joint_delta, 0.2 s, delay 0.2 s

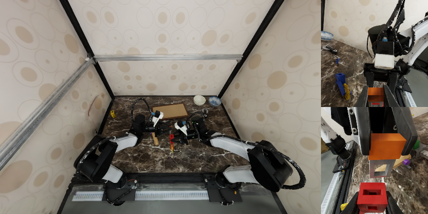R joints 30 83 37 7 -57 -13, 218 -18 152, -5 94 -33, 93 -8 -36, 34. L joints -27 90 35 51 62 -20, 256 8 220, 2 -100 -2, -92 -2 40, 23. Camera -55 64 799, 63 -1 -77, -1 -100 0

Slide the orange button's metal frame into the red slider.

R501555483644456541466 L501500490523506506477
